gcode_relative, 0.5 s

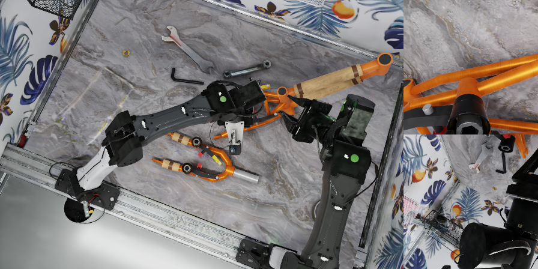R 363 -172 325, 43 71 -56, -84 9 -53, 40. L 358 -77 114, 19 -28 -94, -26 91 -32, 28. Camera 15 -73 1181, 23 8 -97, 35 -94 0

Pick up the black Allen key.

T1 G91 G1 X0.0 Y0.0 Z0.0 A0.0 B0.0 C0.0 S40.4
T2 G91 G1 X0.0 Y-1.6 Z3.5 A-0.6 B-0.3 C0.9 S28.1
